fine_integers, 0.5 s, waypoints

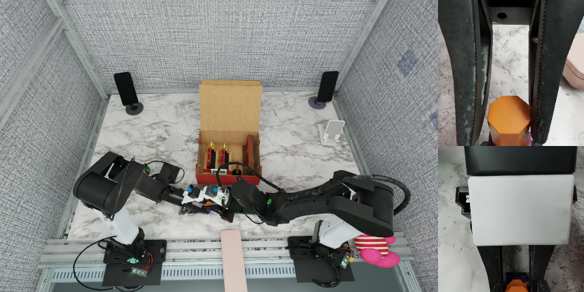R 137 58 65, 23 82 -53, 96 -27 0, 22. L 139 70 22, -25 -91 -34, -96 27 1, 27. Camera -144 30 856, 55 -1 -84, -2 -100 0
13693,5773,6505,-18579,-13990,-10292,2170,13895,7004,2208,12250,-16026,8496,2681

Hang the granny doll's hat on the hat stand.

13581,5552,6195,-18729,-14019,-10147,199,13893,7019,2206,12239,-16026,8530,0
